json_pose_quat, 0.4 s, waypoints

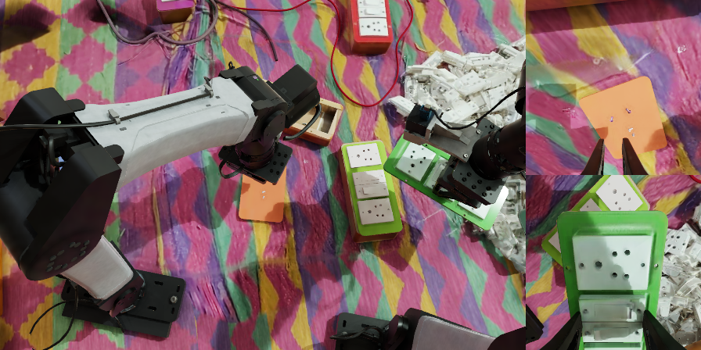R 255 -245 147, 6 14 -99, 92 -39 0, 56. L 240 49 53, 1 -1 -100, -28 -96 0, 18. Camera 12 -6 704, 32 6 -94, 19 -98 0
{"right": {"position": [0.255, -0.245, 0.147], "rotation": [0.043, -0.833, -0.549, -0.062], "gripper": 0.056}, "left": {"position": [0.240, 0.049, 0.053], "rotation": [0.002, 0.990, -0.139, 0.004], "gripper": 0.018}}

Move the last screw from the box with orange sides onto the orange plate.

{"right": {"gripper": 0.049}, "left": {"position": [0.278, 0.031, 0.104], "rotation": [0.004, 0.936, -0.352, -0.003], "gripper": 0.019}}
